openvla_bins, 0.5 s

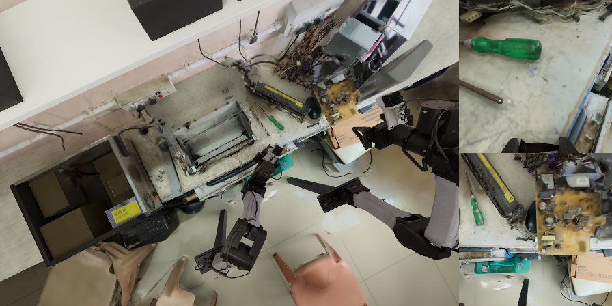R 434 -92 638, -20 -43 88, 91 -42 0, 92. L 192 -19 939, 43 -72 55, 85 52 2, 31. Camera 959, 0 -5 -100

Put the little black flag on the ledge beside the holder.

128 128 128 128 128 128 255 96 143 99 142 126 59 80
